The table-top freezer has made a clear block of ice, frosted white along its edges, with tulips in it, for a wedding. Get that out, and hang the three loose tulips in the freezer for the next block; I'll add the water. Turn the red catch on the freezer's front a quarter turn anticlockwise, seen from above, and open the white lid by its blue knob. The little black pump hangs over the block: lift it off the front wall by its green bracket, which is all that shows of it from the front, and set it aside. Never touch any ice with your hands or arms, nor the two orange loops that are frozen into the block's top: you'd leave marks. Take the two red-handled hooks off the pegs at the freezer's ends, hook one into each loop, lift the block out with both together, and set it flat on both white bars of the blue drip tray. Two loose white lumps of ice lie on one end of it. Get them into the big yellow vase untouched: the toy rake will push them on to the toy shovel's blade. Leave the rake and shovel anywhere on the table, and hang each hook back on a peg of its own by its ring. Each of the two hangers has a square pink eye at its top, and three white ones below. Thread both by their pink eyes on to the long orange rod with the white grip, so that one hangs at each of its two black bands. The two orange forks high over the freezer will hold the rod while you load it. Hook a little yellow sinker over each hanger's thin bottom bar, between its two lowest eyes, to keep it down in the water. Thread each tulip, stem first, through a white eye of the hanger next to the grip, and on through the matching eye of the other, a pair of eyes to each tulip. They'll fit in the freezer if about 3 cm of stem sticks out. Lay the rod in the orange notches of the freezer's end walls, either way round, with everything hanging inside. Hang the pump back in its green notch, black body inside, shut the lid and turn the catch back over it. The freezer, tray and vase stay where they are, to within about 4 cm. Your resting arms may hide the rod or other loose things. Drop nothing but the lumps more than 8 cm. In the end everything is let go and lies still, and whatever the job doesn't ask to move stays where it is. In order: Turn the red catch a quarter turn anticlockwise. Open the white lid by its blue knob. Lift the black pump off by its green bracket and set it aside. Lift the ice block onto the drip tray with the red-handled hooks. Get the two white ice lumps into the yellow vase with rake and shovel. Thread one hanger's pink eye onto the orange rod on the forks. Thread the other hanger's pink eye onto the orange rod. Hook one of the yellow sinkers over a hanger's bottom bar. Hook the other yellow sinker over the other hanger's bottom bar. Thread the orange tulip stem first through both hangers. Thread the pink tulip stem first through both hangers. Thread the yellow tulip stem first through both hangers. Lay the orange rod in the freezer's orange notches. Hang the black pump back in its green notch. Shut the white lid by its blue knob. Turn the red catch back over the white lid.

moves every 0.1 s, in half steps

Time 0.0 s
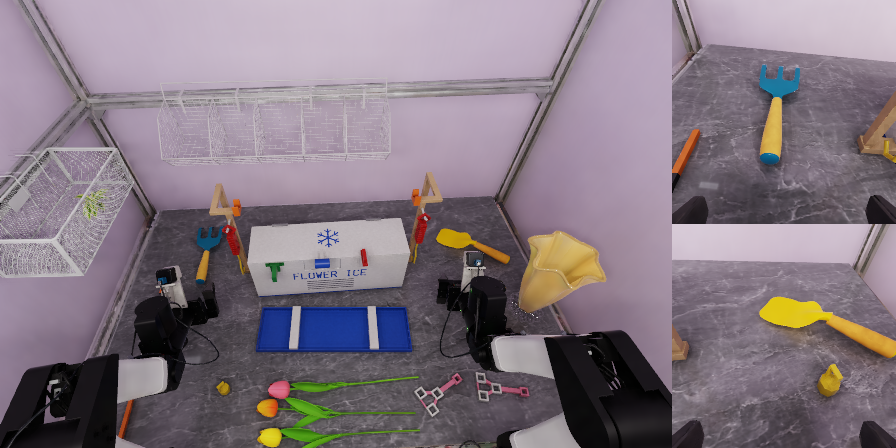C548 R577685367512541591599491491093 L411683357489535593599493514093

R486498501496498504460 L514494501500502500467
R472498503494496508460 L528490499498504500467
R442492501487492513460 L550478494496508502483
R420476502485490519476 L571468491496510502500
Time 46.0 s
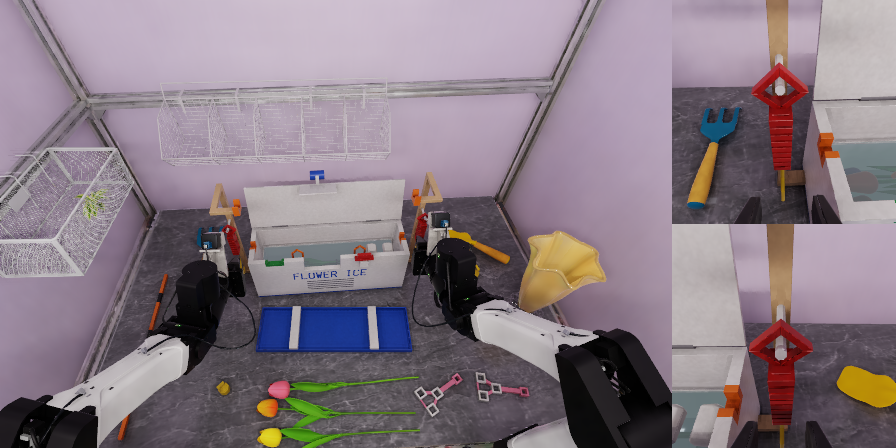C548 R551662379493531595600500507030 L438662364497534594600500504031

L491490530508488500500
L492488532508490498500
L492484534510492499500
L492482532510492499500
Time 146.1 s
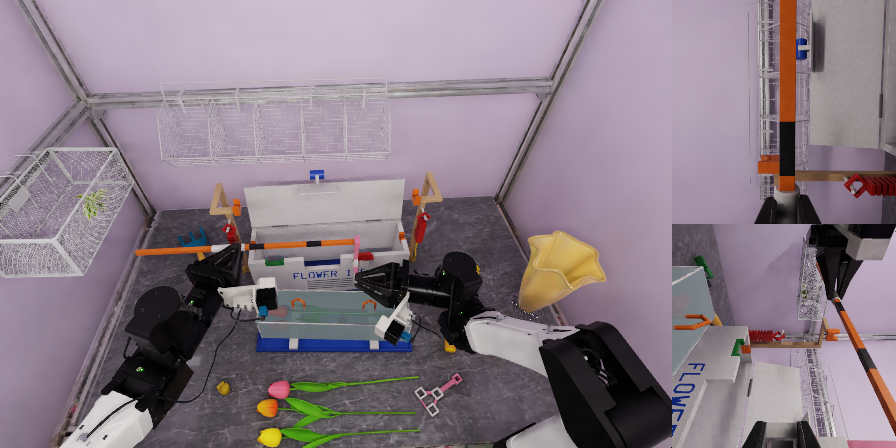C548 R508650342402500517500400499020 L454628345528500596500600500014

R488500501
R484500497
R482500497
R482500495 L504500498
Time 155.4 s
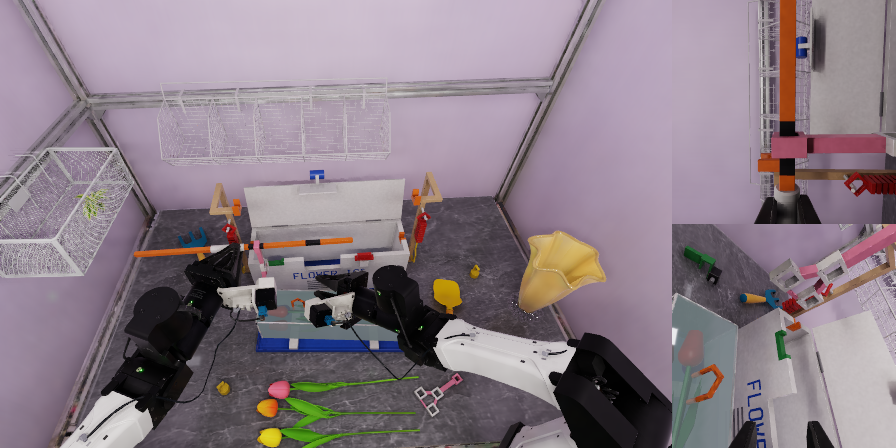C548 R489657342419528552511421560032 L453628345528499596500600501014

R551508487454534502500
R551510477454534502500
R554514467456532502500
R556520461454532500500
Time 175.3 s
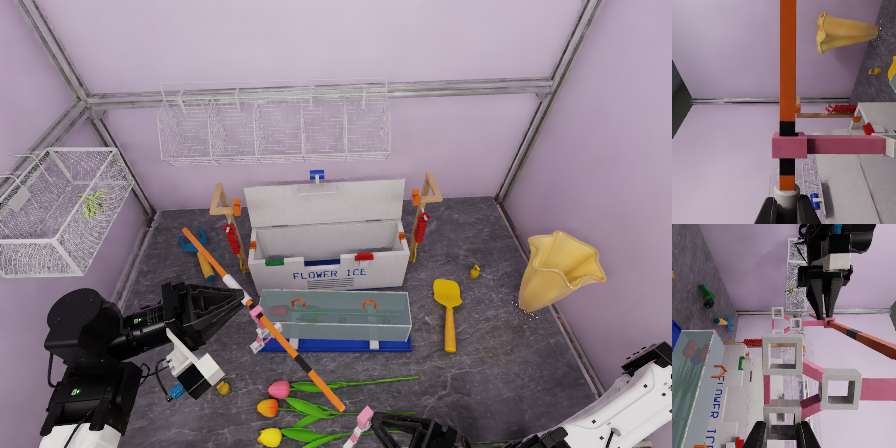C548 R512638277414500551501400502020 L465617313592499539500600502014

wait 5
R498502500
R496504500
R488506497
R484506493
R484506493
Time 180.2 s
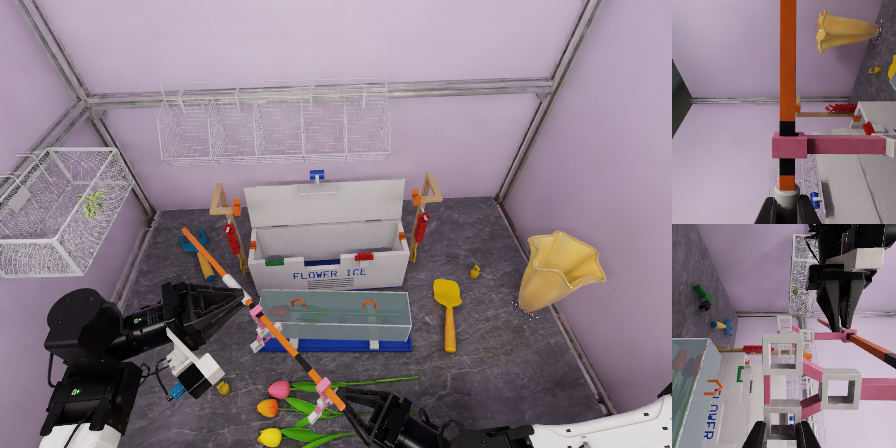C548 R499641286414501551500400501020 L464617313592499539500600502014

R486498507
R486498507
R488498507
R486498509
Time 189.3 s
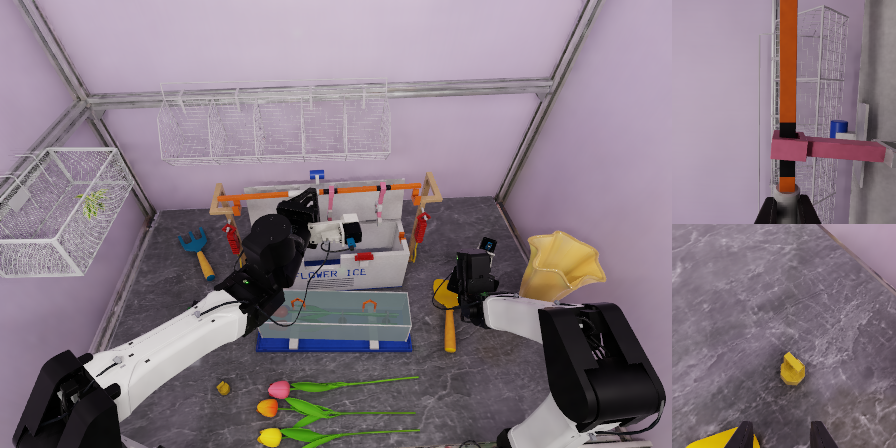C548 R586692372535562570589500455035 L487618372524497597502600503014

R512526503494504502500 L527504487496512504490
R512526505494504502500 L525506489496512504490
R514524505 L516504493498508502490
R514520507 L514500493498506502490
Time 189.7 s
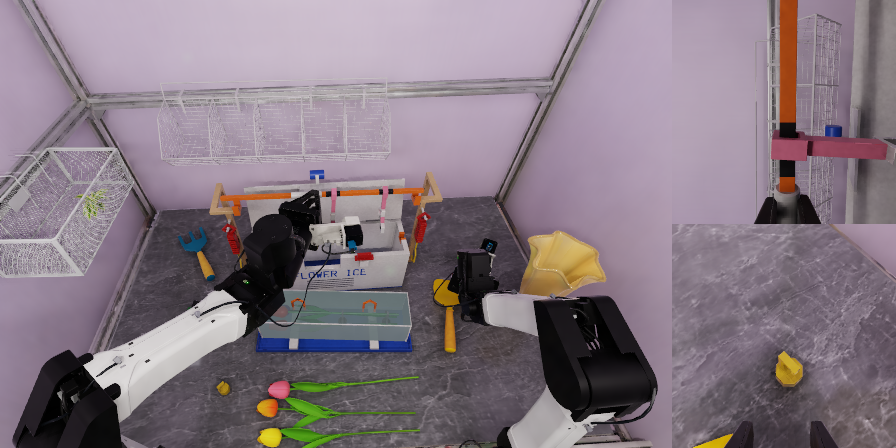C548 R588695373536564568589500454035 L489619371527499596501600501014

R514518509 L510496495
R510514508 L504496496
R506510506 L500496500
R504504504 L496498500
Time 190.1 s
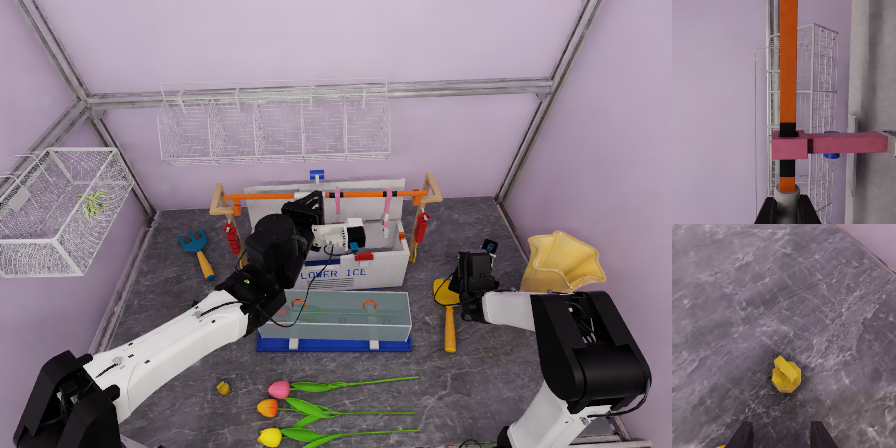C548 R589697374536564568588501453035 L490619371529500596500600500014

R504504502 L496498500
R504504500 L496498500
R504506498 L496498500
R506506498 L496498500
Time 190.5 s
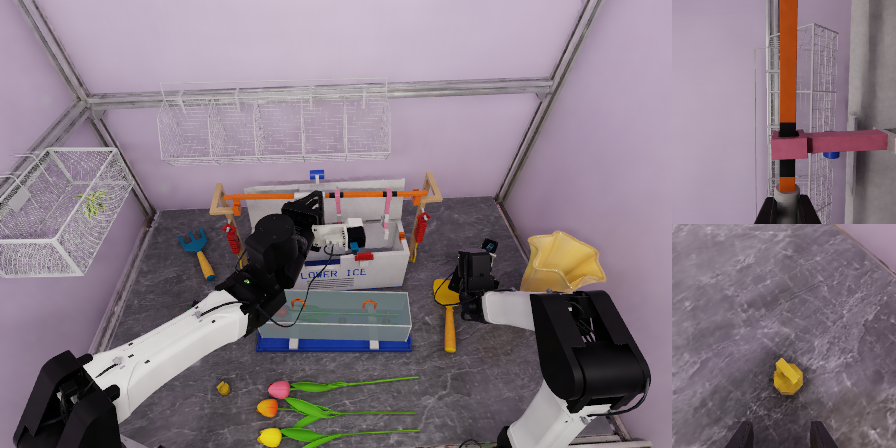C548 R589697374535564568588501453035 L490619371529500596500600500014

R504504498 L496498500
R504502498 L496498500
hold
hold
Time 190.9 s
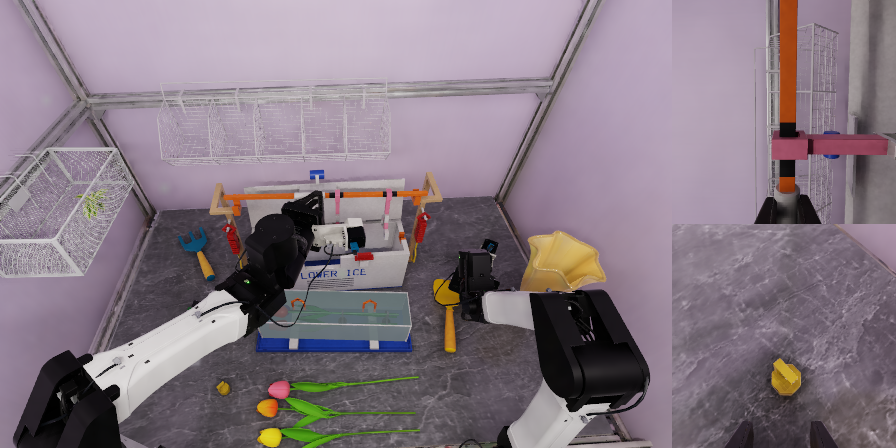C548 R589697374536564568588501453035 L490619371529500596500600500014

hold
hold
hold
hold
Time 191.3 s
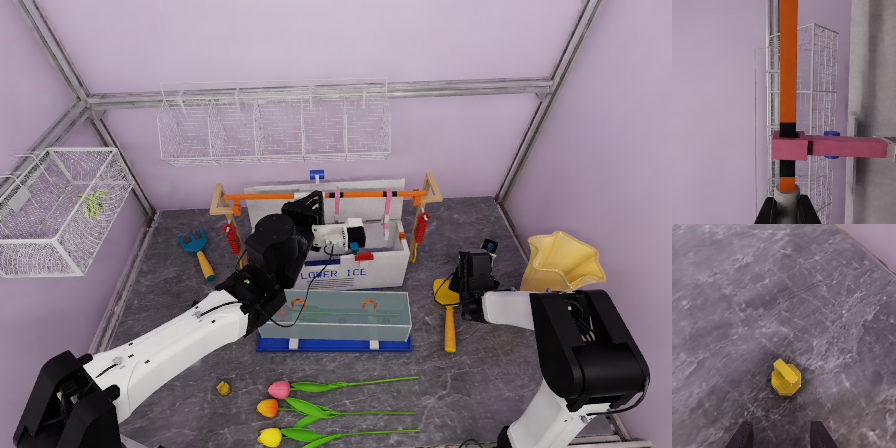C548 R589697374536564568588500453035 L490619371529500596500600500014

hold
hold
hold
hold
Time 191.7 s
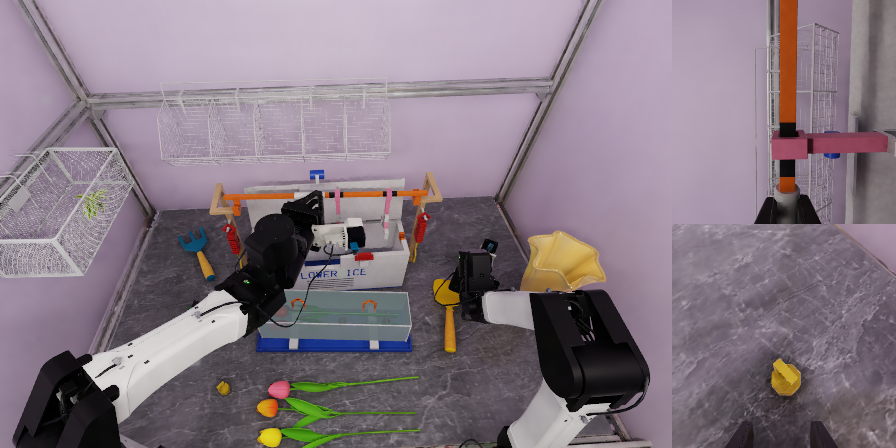C548 R589697374536564568588500453035 L490618370529500596500600500014

hold
hold
hold
hold
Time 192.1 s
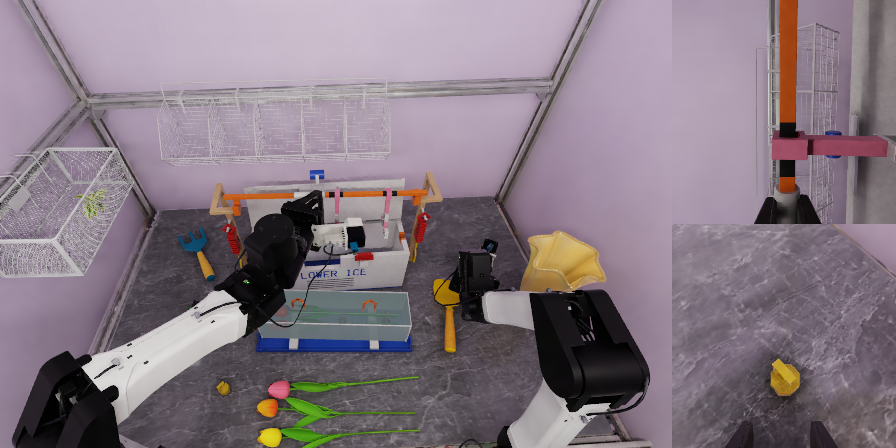C548 R589697374536564568588500453035 L490618370529499596500600501014

hold
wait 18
R504506504 L502502500
R506510508500502500500 L502504502500498500490
R513520519500504500500 L502508502500494500490
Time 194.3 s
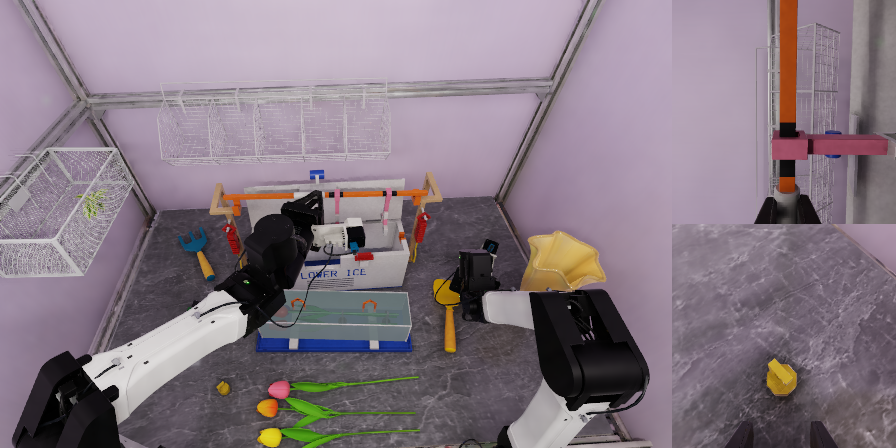C548 R590698374537565567588499452035 L490618370528499596501600501014

R515522529 L502512502500490500490
R514514533 L504516502498492500490
R510504535508502500500 L504524504498494502490
R506500534508500500500 L502530508498494502490
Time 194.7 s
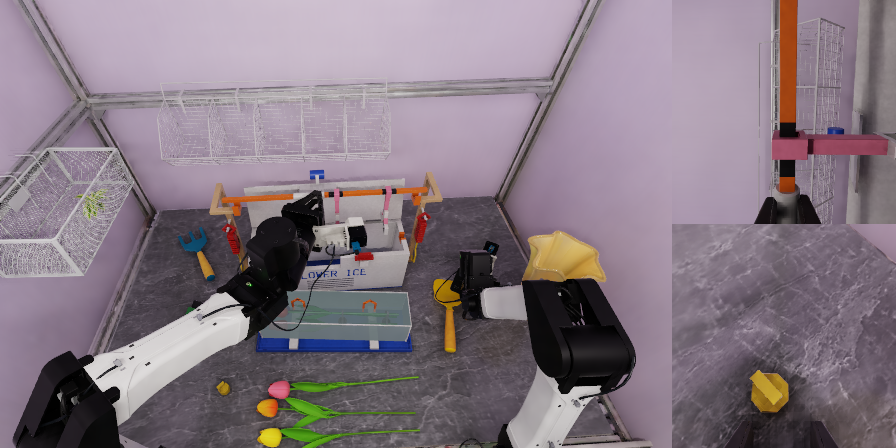C548 R592702376538566565587498450035 L490618370525498597501600502014

R503500530508500500500 L504532508
R505502528506500500500 L506530508
R503502526 L508530508
R505502526 L510532508
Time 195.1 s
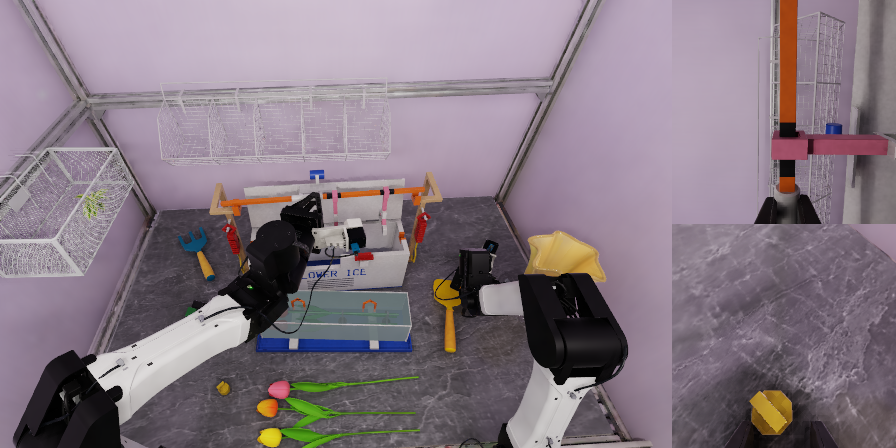C548 R593704379539565565586498450035 L489619370524497597502600503014

R503502524 L510532508496500504490
R503502522506498500500 L510530508496500504490
R501500520 L510528508494500504490
R499500516 L512528509494500504490
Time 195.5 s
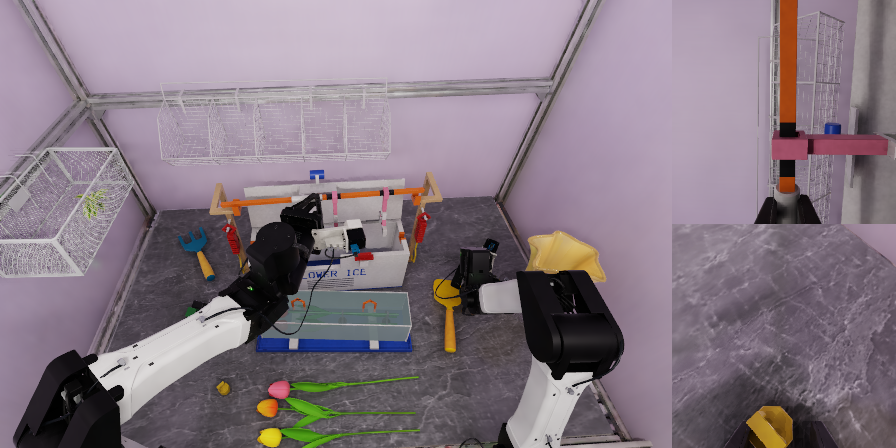C548 R594704380540564566586499449035 L489619370524496597502600503014

R497500514 L512528509494500506490
R495500512 L510526508494500504490
R495500512 L508518506
R496500510 L504506502
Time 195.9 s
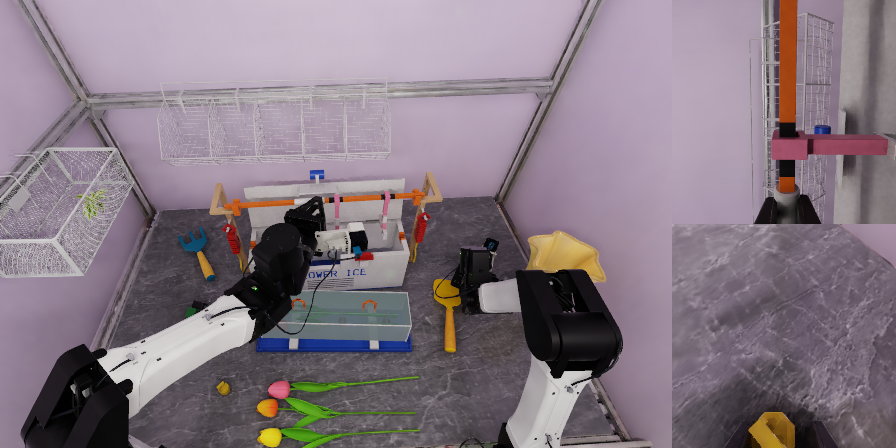C548 R594704381540564566586499449035 L490622371523498597500600502014

R496500508 L502504502
R496500504 L502504502
L502504502
L502504502
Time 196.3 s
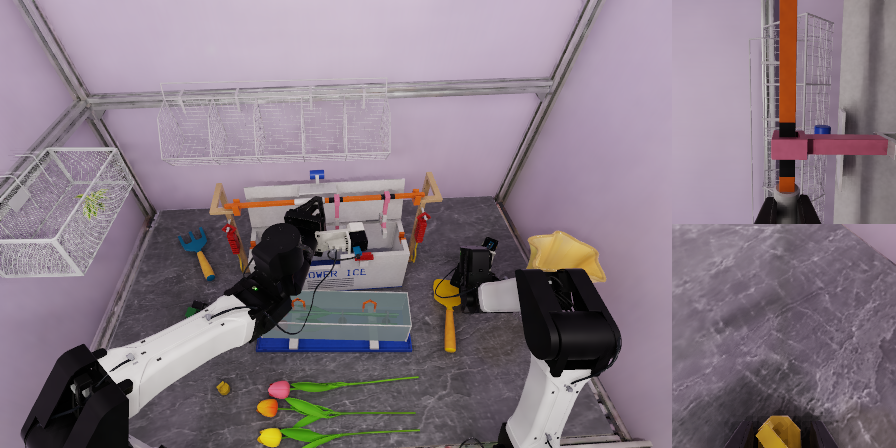C548 R594704382539564567587500450035 L490622371523498597500600502014

hold
hold
hold
hold
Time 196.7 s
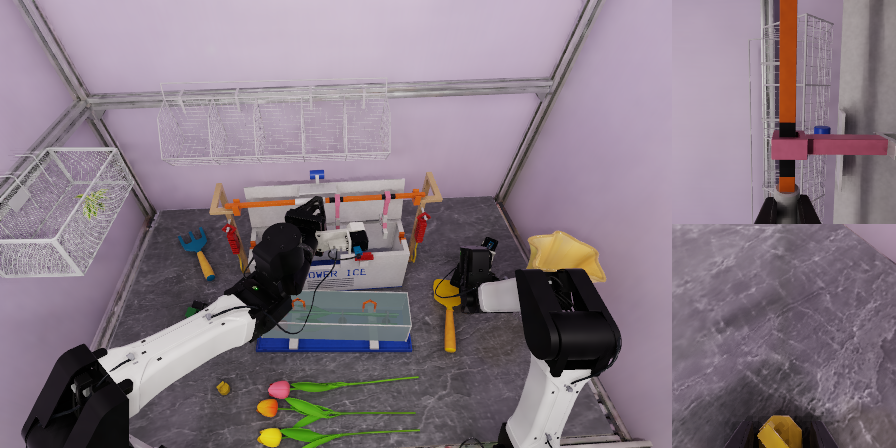C548 R594704382538564567587500450035 L490622371524499597500600501014

hold
hold
R500500500500500500464 L500502500500500500524
R500500500500500500464 L500502500500500500524
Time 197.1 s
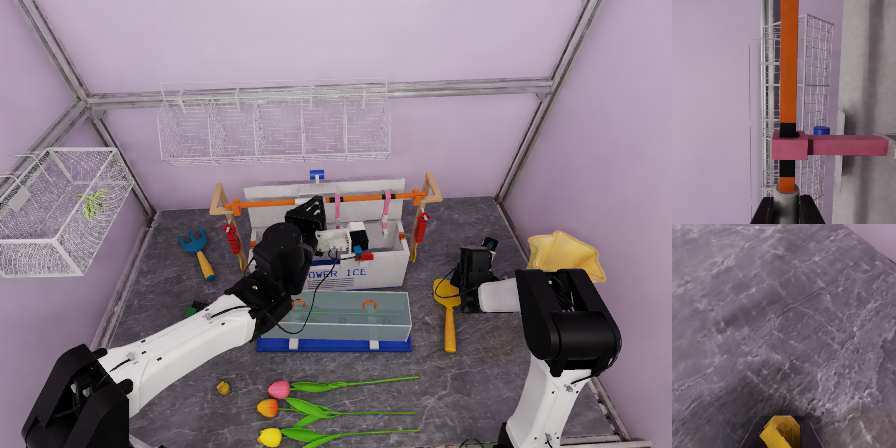C548 R594704382538564567587500450022 L490623371524499597502600500027

R500500500500500500479 L500502500500500502519
R500500500500500500479
R500500500500500500479 L496496498
L498496498
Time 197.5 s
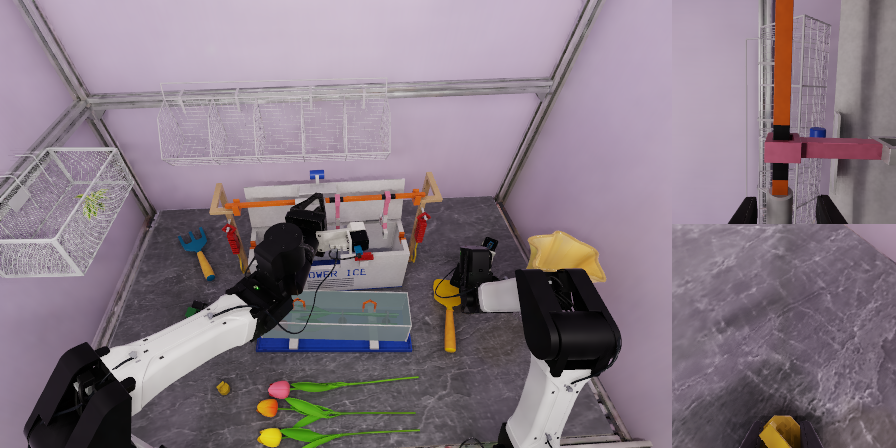C548 R594704382538564567587500450022 L490623371524500597502600500036

L498496498
L498496498
R500498500 L493496480
R500494500 L488496459
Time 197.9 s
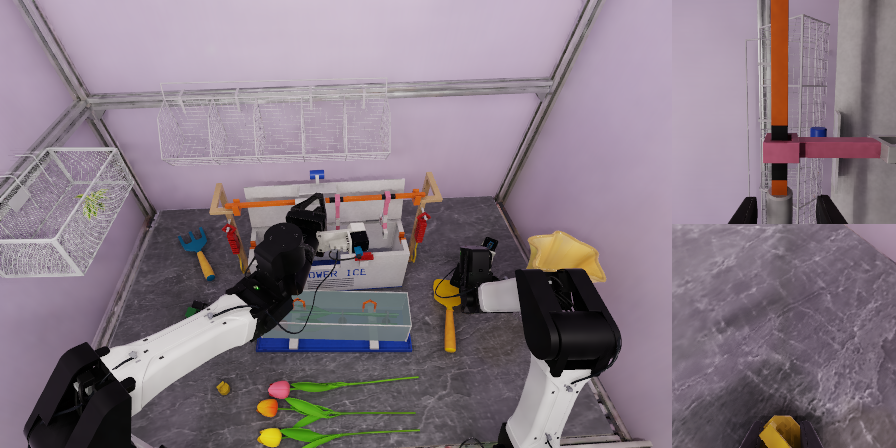C548 R594704382538564567587500450022 L490623370524500597500600500036

R500470498 L479502435498498496500
R500444498 L470504420495496490500
R500416494498496500490 L467510438489490479500
R498388492500492500490 L468520462483486473500
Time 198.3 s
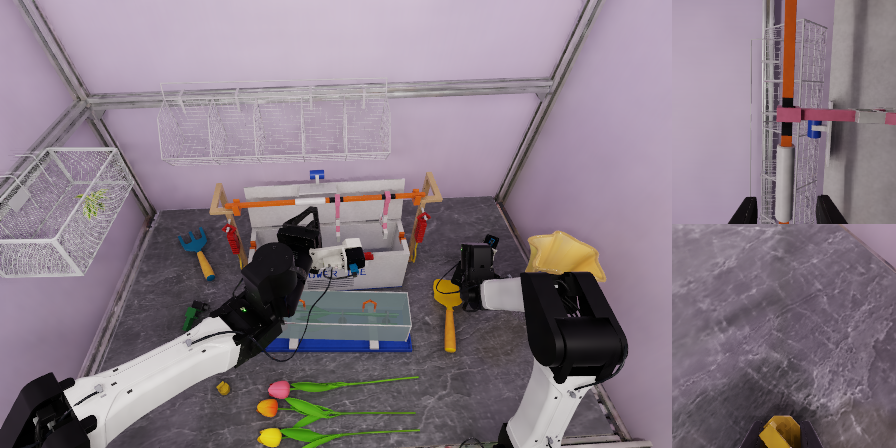C548 R594700381538565566587499451022 L488622360523500597505600499036

R498384492502490498490 L471534483481482471500
R487398473496488500490 L471548485477480471500
R476418453486484501490 L469550482476480467500
R474442451484486503490 L471538483480482469500
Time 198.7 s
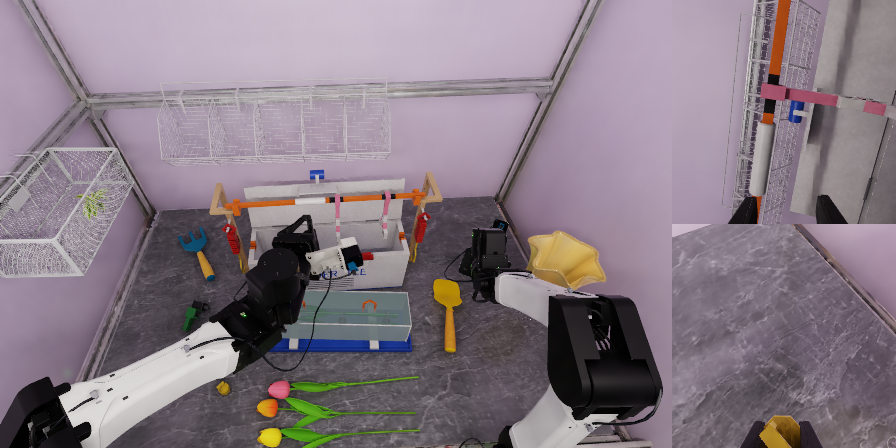C548 R593686380535565567589499455022 L486626359516506599516598492036

R465462440480486507490 L467532480484480469500
R451482429476486509490 L467530478486480469500
R440494419471486511490 L465532478484478469500
R438498411471488513490 L465534478486478467500
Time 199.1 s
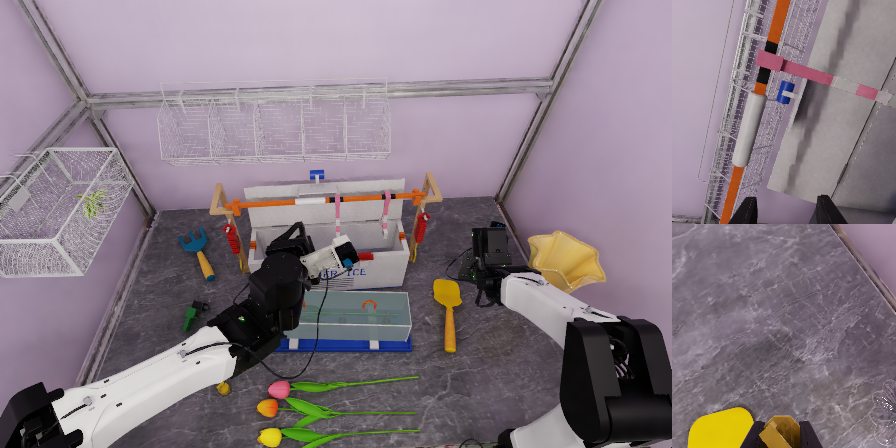C548 R587682370528574561592497462022 L482630357508511599532594487036

R445502403471490513490 L463532476486476467500
R451508399469494512490 L463532476488476467500
R459518392465494512490 L459532474488474465500
R466528386461494512490 L457534472490472465500
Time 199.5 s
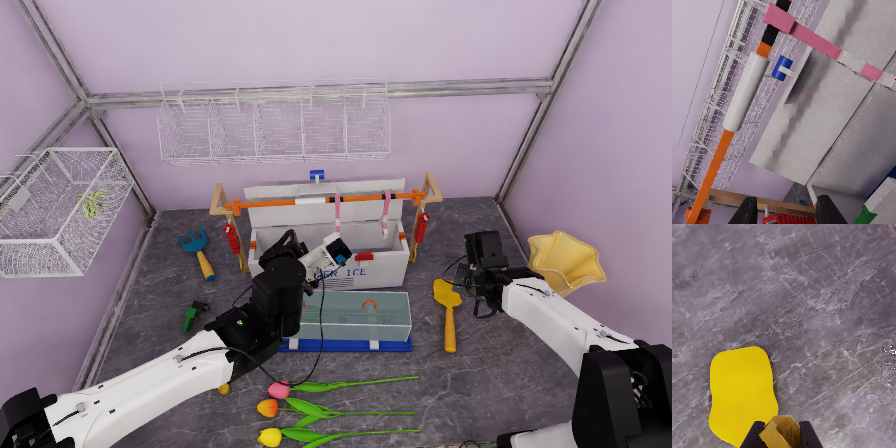C548 R580682359521583552594497467022 L478632354500516599548587486036

R475530395463496510490 L459532472492474470500
R479534395459496510490 L457536470492472468500
R483538393457496510490 L453540470490468463500
R486532411464496508490 L461536474492474470500
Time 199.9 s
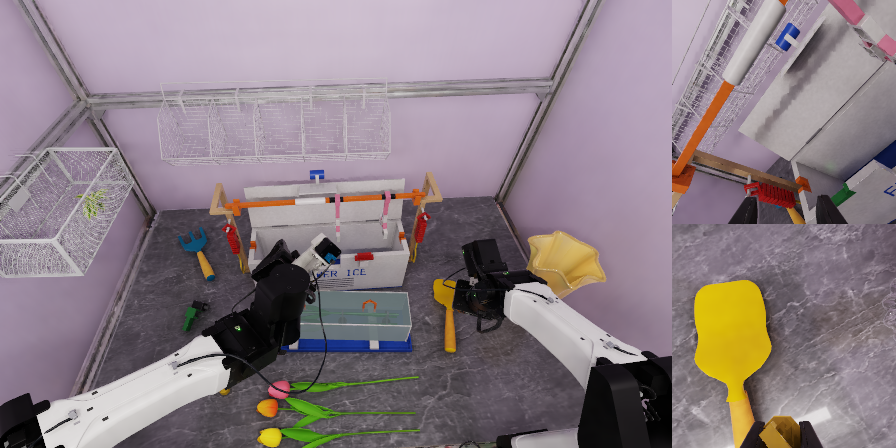C548 R578687347516592536595495470022 L474636351491520597562578490036

R490538409461496510490 L457542472492472468500
R497542408457496512490 L454548468492470466500
R501552400449496515490 L448558463490466461500
R503558394445494517490 L446564461488464459500
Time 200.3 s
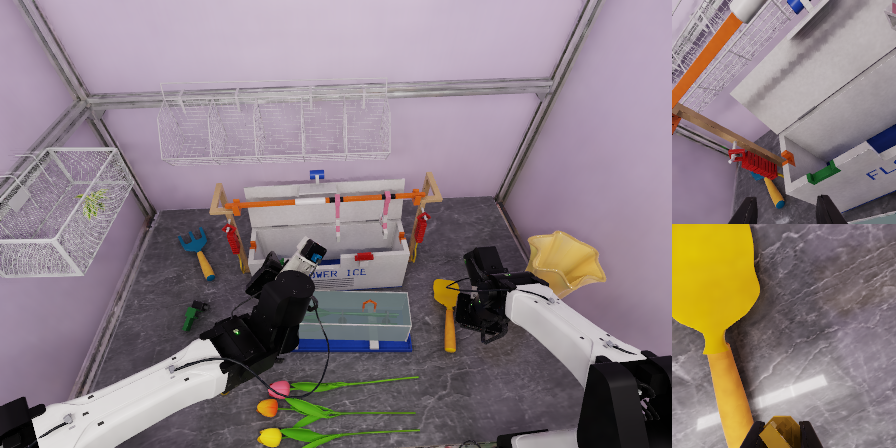C548 R577692337510597521596496471022 L469641348483526595575566495036

R499560394443494521490 L444572461486462459500
R495554392443494523490 L440578459484462459500
R493544408453494520490 L436580455484460459500
R490538421461494516490 L432580451484458461500
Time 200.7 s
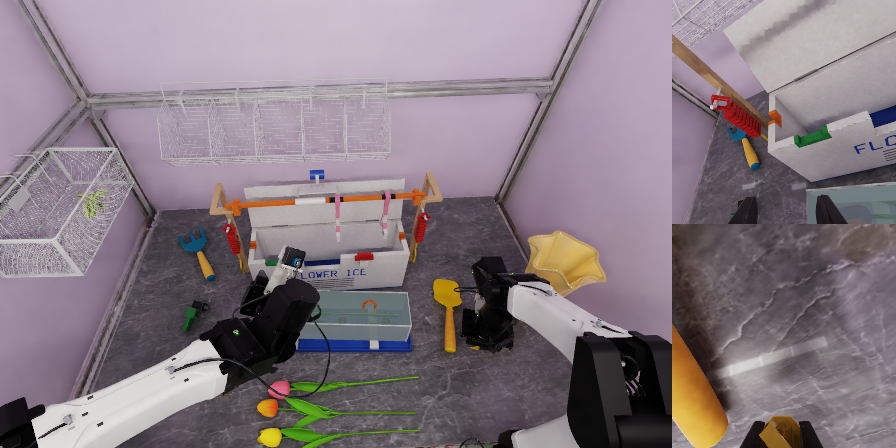C548 R578699328502600500596499473022 L464650343475538589587548504036

R489530439473496511490 L433576447486456463500
R490524451480496507490 L431574442488454465500
R494516460486498505490 L433574439488454465500
R496510468488498503490 L437576433488454467500
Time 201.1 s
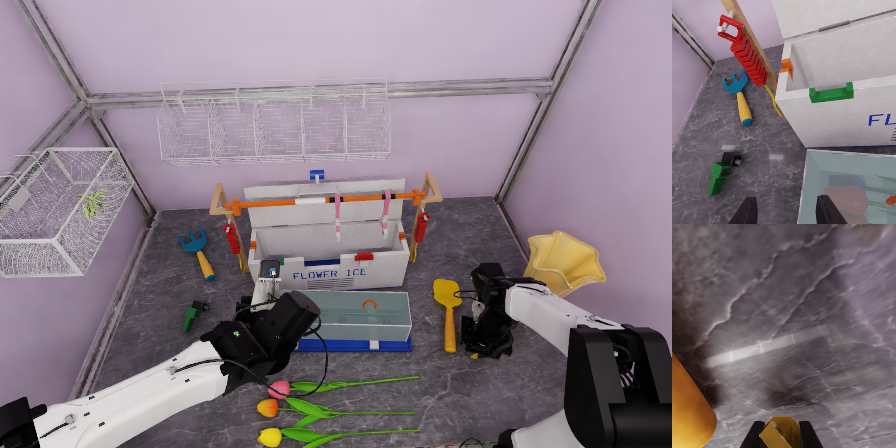C548 R577702325499600495597500474022 L457659337467548581593531520036

R496508470488500503490 L446580427486456465500
R497506470488500503490 L452582422484458465500
R497506470490500503490 L460586416484460467500
R497504470490500501490 L466586412482462467500
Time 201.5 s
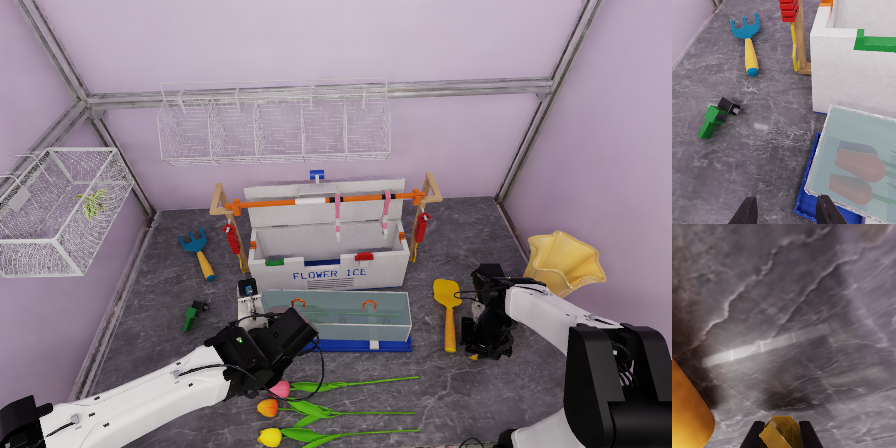C548 R577703324498600493597500474022 L453669328463559572592514536036

R497504472490500501490 L470568428485470477500
R497500480492500502490 L468566426485468479500
R499498486 L468566420485466479500
R498498492 L470560426485470483500
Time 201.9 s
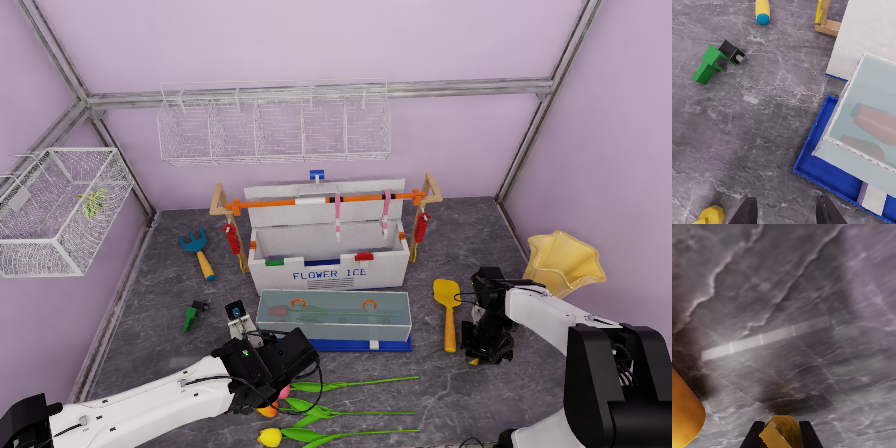C548 R577703321497599490597500474022 L453678320464568564588502547036

R500498496 L462560420483466485500
L458558416483462487500
L458552422482466491500
L452548426484466495500
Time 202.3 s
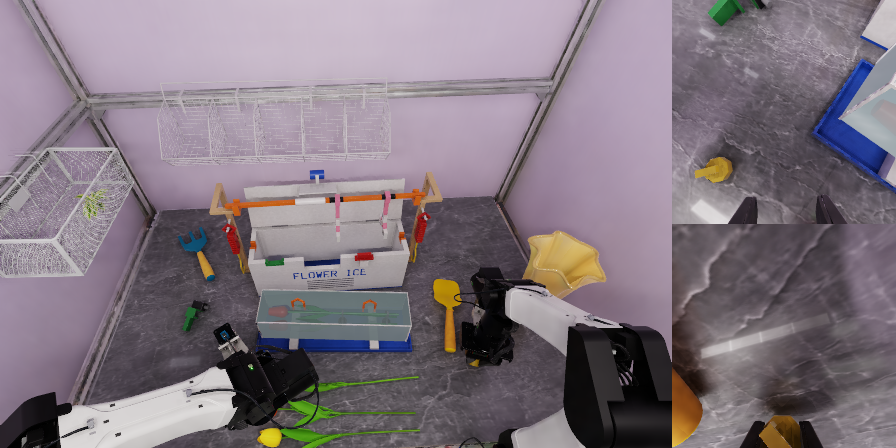C548 R577703321497599489597500474022 L451685311464575555580495559036

L449540431486468499500
L449536435486470503500
L451530441488474505500
L452522452490480507500
